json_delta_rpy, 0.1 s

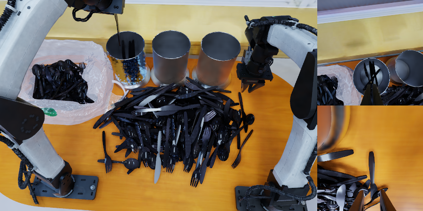R 351 -263 55, -15 1 -99, 0 -100 -1, 21. L 420 162 326, 69 -8 -72, -12 -99 0, 1. Camera -97 -1 711, 48 5 -87, 7 -100 -2

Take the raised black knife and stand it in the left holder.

{"right": {"position": {"x": 0.6, "y": 0.3, "z": 0.3}, "rotation": {"roll": -0.1, "pitch": -0.1, "yaw": 0.1}, "grip": 0.21}, "left": {"grip": 0.00}}
